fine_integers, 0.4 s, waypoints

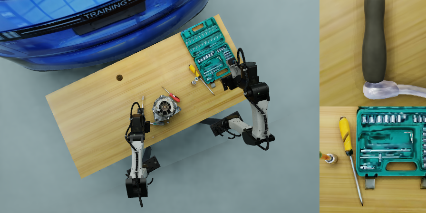R 269 -361 317, 47 -2 -88, -2 -100 2, 94. L 269 178 78, 22 -14 -97, -49 -87 1, 68. Camera 264 58 1376, 3 -2 -100, -47 -88 1
26922,-36079,31689,30281,-217,7484,9400,26925,17816,7773,29403,-7754,3857,6839

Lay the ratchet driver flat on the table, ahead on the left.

26920,-36077,31693,30282,-218,7486,9400,29841,16250,1598,29174,-7914,4429,6828
